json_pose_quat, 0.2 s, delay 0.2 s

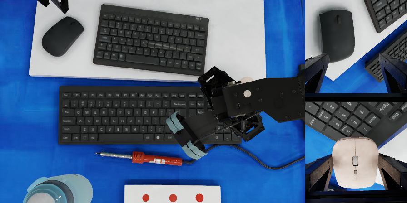R -25 -180 88, 16 -22 -96, 80 60 -1, 53. L 181 197 128, -29 -36 -89, -46 -76 46, 61. Camera -159 17 764, 20 -5 -98, 1 -100 5
{"right": {"position": [-0.025, -0.180, 0.088], "rotation": [0.120, 0.444, 0.886, -0.063], "gripper": 0.053}, "left": {"position": [0.181, 0.197, 0.128], "rotation": [0.220, 0.934, -0.268, -0.090], "gripper": 0.061}}

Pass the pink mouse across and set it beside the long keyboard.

{"right": {"position": [-0.021, -0.224, 0.083], "rotation": [0.108, 0.581, 0.803, -0.081], "gripper": 0.037}, "left": {"position": [0.193, 0.236, 0.083], "rotation": [0.248, 0.919, -0.297, -0.079], "gripper": 0.062}}
